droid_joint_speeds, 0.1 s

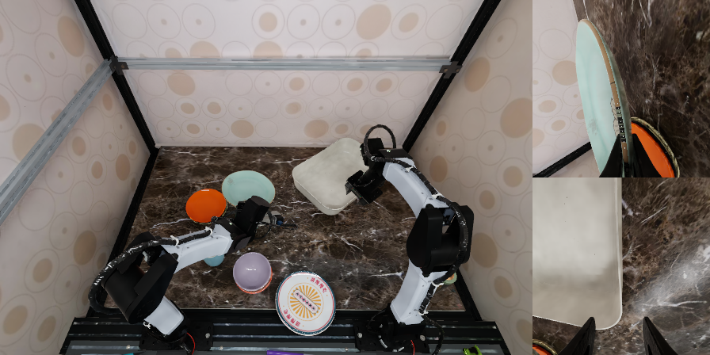R joints 7 109 95 -65 -6 58, 399 -249 127, 18 13 -97, -77 -60 -22, 44. L joints -40 90 49 -2 -33 69, 361 112 113, 81 1 -58, -58 10 -81, 9. Camera -125 52 874, 63 0 -77, 1 -100 0

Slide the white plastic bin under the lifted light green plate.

[0.05, 0.06, -0.40, 0.59, 0.04, 0.08, 0.52, 0.00, 0.00, 0.00, -0.01, 0.00, 0.00, 1.00]
